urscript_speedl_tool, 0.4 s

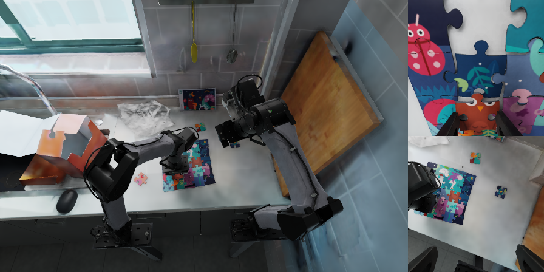R 99 620 414, -19 90 40, 91 1 41, 91. L -108 900 396, -2 100 -1, 99 2 13, 43. Camera 919, 1 84 54, 100 -1 0

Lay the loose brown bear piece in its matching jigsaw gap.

speedl(in_tool([0.000, 0.000, 0.000, 0.00, 0.00, 0.00]), a=5) # right
rq_move(0) # right
speedl(in_tool([0.000, 0.000, 0.000, 0.00, 0.00, 0.00]), a=5) # left
rq_move(149) # left
